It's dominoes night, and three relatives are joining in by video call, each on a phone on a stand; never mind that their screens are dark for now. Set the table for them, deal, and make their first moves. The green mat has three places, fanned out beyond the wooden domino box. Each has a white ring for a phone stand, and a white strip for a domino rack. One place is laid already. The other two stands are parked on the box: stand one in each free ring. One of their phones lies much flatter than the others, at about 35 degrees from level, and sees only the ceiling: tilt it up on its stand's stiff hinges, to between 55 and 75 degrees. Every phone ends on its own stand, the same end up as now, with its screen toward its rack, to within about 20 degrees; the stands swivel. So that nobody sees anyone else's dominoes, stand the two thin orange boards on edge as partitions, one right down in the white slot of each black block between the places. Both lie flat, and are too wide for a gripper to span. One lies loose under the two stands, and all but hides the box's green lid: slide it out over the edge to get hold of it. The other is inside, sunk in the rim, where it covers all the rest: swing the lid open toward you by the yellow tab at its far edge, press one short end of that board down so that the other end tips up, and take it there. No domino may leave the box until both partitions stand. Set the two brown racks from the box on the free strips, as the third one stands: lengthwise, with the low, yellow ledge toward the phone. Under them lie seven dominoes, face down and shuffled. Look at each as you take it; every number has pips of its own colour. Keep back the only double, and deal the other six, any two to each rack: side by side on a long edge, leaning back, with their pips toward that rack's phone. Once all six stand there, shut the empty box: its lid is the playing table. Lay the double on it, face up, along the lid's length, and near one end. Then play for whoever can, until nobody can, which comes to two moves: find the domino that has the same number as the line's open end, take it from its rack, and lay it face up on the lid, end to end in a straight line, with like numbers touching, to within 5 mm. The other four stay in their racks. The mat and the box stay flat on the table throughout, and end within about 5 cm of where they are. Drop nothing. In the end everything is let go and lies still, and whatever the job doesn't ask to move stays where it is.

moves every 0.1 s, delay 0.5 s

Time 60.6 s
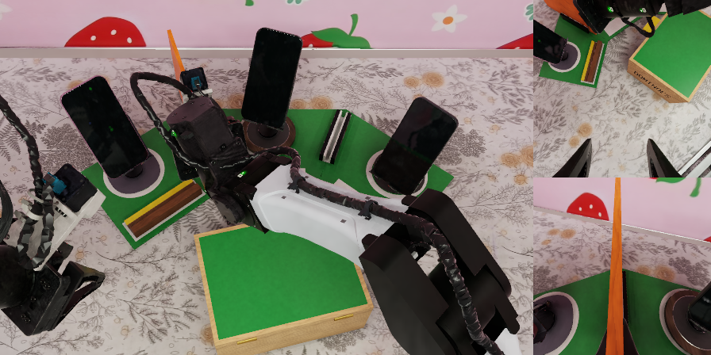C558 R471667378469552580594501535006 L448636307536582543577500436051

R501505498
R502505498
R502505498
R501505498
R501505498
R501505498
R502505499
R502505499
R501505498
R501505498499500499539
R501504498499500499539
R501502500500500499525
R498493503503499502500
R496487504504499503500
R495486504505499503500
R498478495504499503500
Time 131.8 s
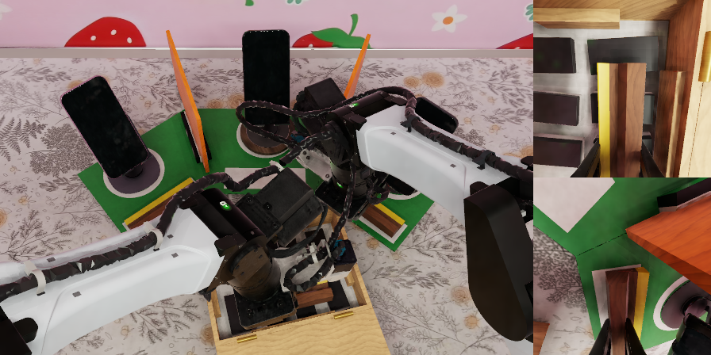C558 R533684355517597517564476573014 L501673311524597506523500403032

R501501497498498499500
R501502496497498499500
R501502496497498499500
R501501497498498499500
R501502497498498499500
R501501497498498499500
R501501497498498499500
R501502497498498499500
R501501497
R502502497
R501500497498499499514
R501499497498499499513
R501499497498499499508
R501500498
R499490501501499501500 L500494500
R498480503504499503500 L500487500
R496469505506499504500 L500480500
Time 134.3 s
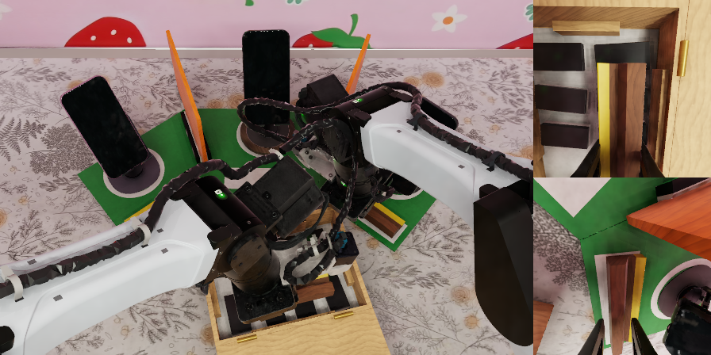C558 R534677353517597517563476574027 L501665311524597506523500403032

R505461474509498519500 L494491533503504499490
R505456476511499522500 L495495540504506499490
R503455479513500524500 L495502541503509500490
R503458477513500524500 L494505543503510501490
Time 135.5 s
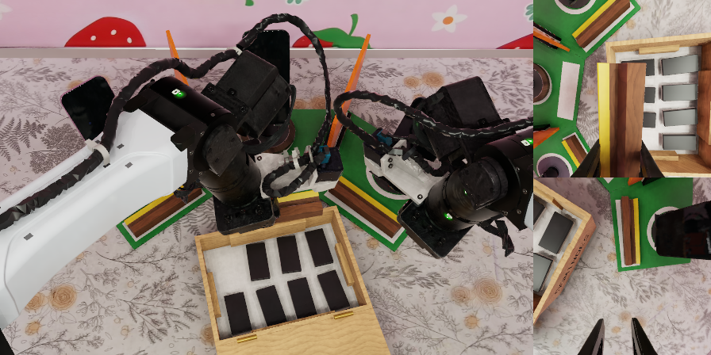C558 R547653327487595527571490570027 L497651334529595514513511402032

R500467472510500517500 L500533544505506502490
R497468476509499516500 L500535546506505502490
R496473479507499514500 L501535544506504502490
R494480487506498511500 L503534540506504501490
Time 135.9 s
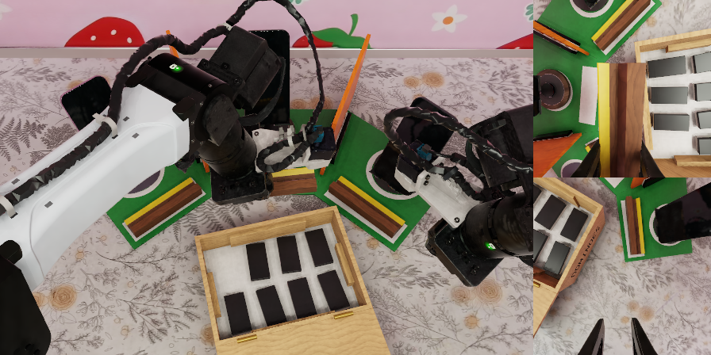C558 R551647319477592533574494567027 L496654344529594517507515401032

R493484494506498509500 L502533535505503501490
R491486500506498507500 L501530529504502501490
R492487502506498507500 L501527526504502501490
R492486503506498506500 L501520521504501501490
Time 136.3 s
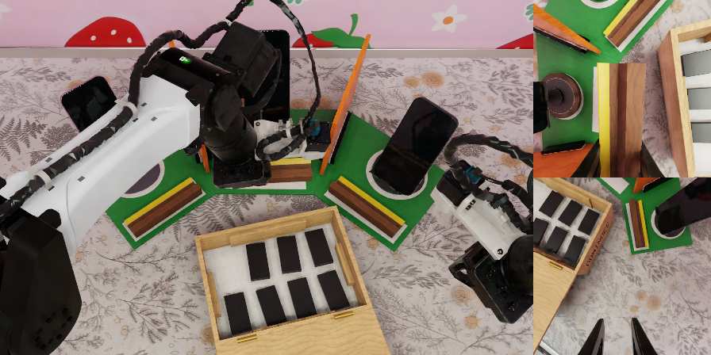C558 R554641309468587538576499565027 L495663357528594519502519402032

R492486503506498506500 L501520517503501501490
R494487504506499505500 L501519515
R495489505506499504500 L500521515
R497492505504500503500 L499522514
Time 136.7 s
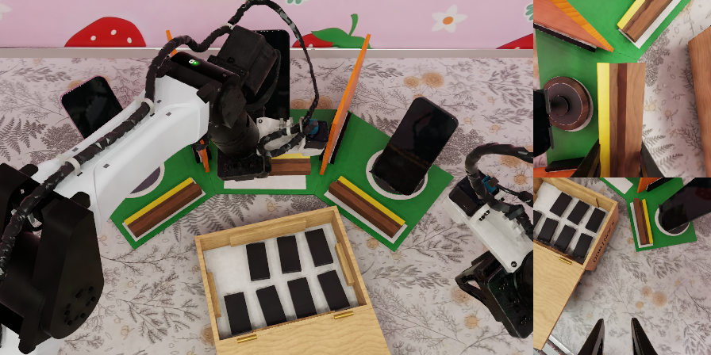C558 R554640307466586538576501565027 L496670363528594521500521402032

R498495504 L499522513
R500498503 L499522513
R500499502 L499522512
L499522510
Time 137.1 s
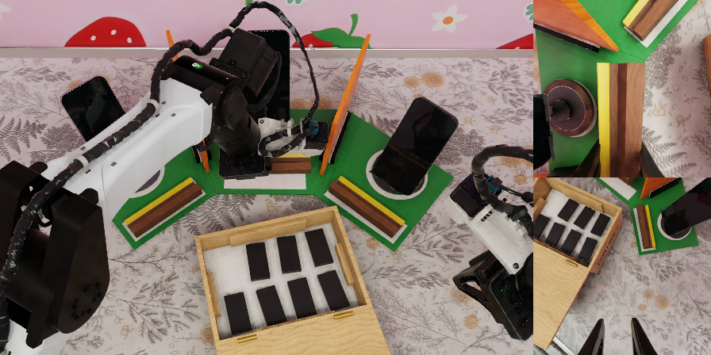C558 R552638307462583540575502566027 L496672364528594521499523403032

L498520509
L498518508
L498517508
L498518507
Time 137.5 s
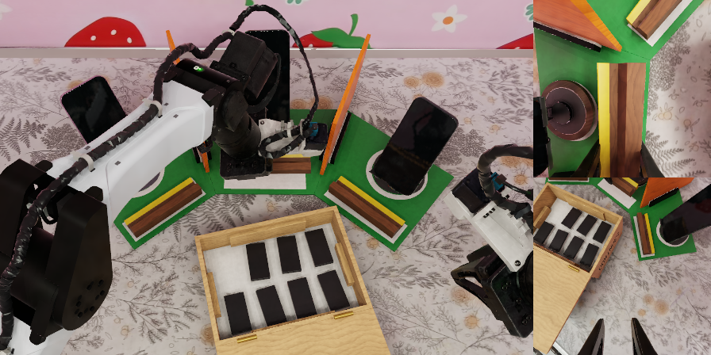C558 R552637308461582541575502567027 L496674366529593522499524403032

L498515506
L499507505
L501498504
L502494504
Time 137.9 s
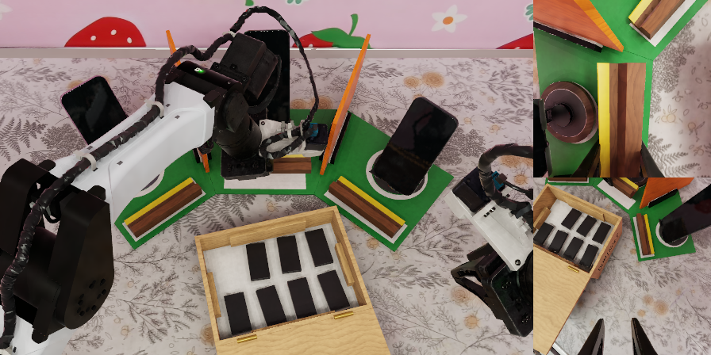C558 R552637308461582542575502566027 L496676366528593522499524403032

L502495502
L500498500
hold
hold
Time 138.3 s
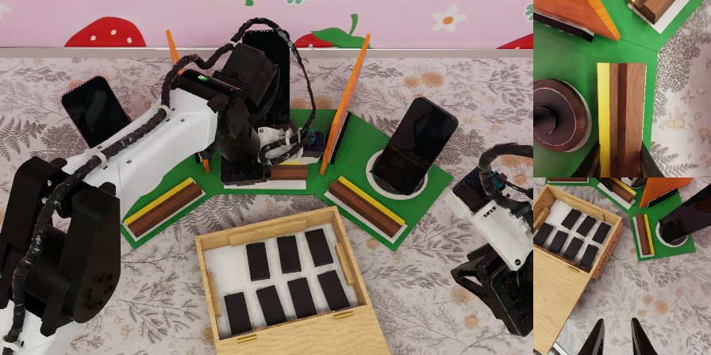C558 R552637308461582541575502566027 L495680367527594521499522403032

hold
hold
hold
hold
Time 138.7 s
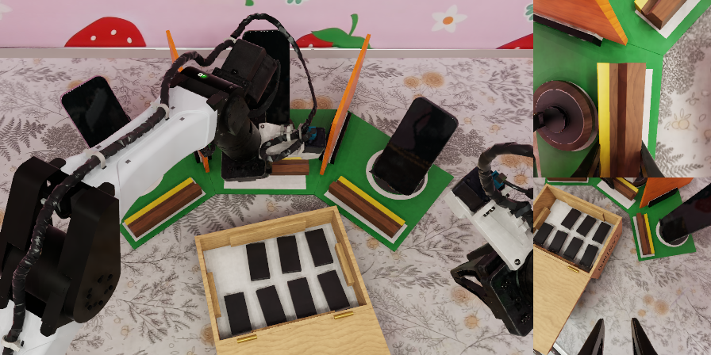C558 R552637308461582542575502566027 L496679368528593523499524403032

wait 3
L498504498
L497508498499500501490
L496511498
L497509499
L497511499498500501490
L498511499
L499512499
L499514498498500501490
L499514498
L499514497497500501490
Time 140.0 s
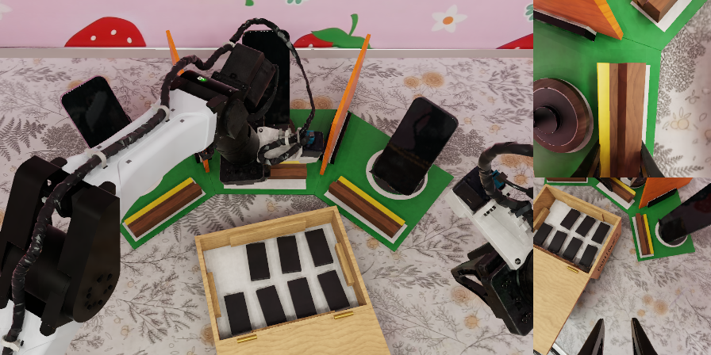C558 R552637308461582542575502566027 L495681367527594522499523403032

L499514498497500501490
L499514498
L499513498
L499510498
L500508499
L500505499
L500502499
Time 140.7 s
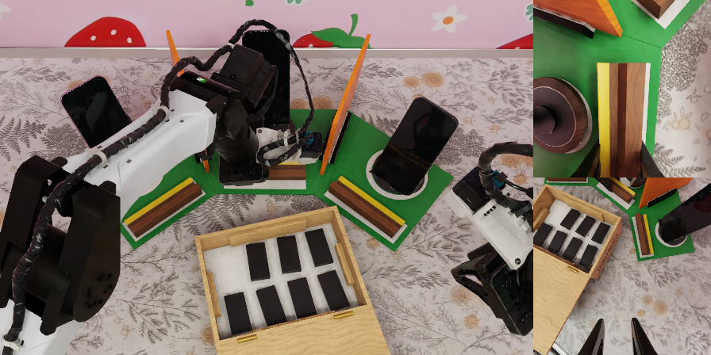C558 R552637308461582542575502566027 L495683367526594521499522402032

hold
hold
hold
L501499500500500500521
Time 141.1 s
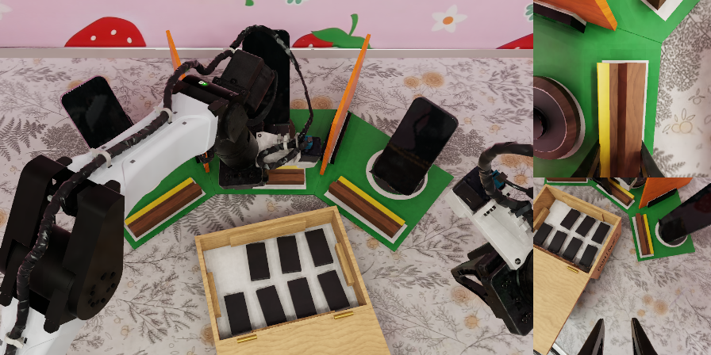C558 R552637308461582542575502566027 L494685367526595519499520402032

L501498500500500500521
L501499499500500500515
L500500497
L501490499501500499500
L502480501503500498500
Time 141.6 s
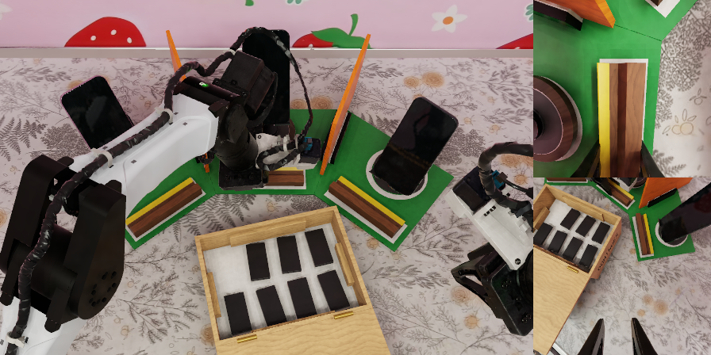C558 R552637308461582542575502566027 L494685367526595520499521402037

L503468503506500497500
L504457504508500496500
L505443501506495496500
L506435496504491495500
L507437487501484495500
L506441479499478495500
L507450471497474495500
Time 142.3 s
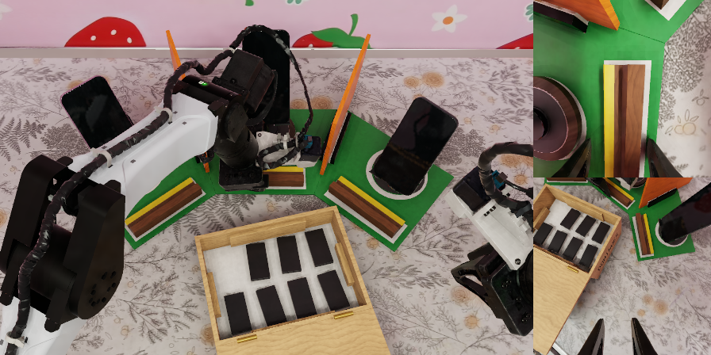C558 R552637308461582542575502566027 L495682368527594522500523403052

L505459468495471495500
L501470468494470496500
L498476471494468496500
L497480473495468496500
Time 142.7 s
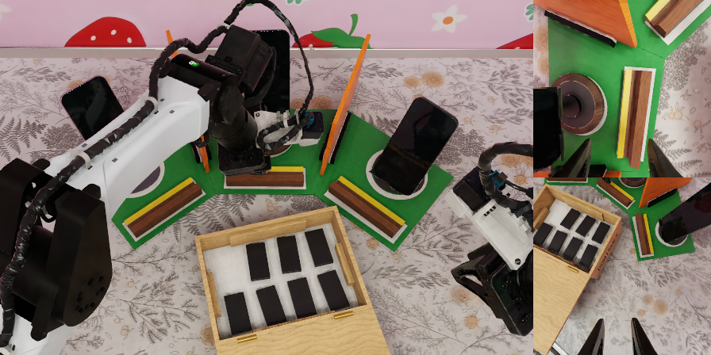C558 R552637308461582542575502566027 L496669367528592526511523403052

L497480474496468495500
L498481475496468494485
L498481476497468494485
L498483477497468494492
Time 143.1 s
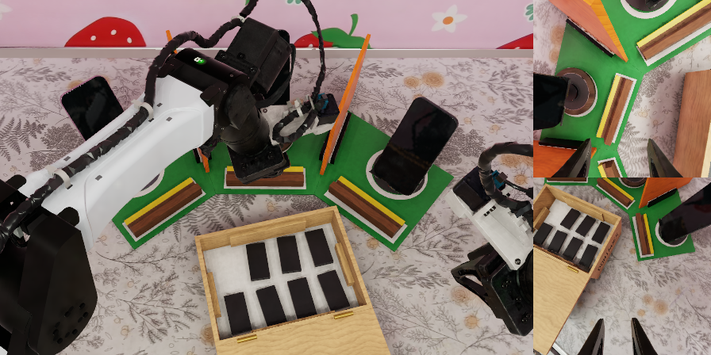C558 R552637308461582542575502566027 L499660357526593526535516408052

L497485477498468495500
L497487477498467495500
L496489477498467494500
L496491477498467494500
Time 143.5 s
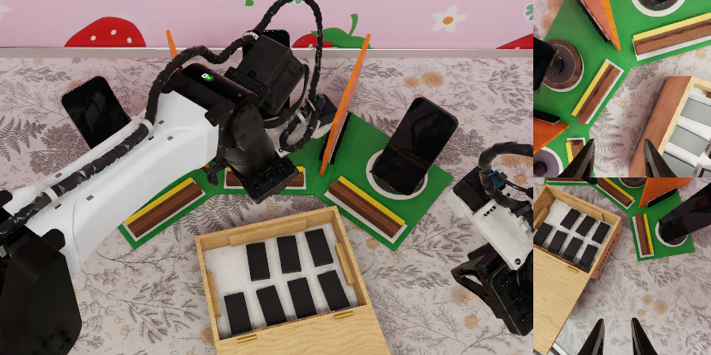C558 R552637308461582542575502566027 L499658348522594526560508420037

L496491478498468494500
L498491479499468494500
L498493478499468494500
L497495476499468494500
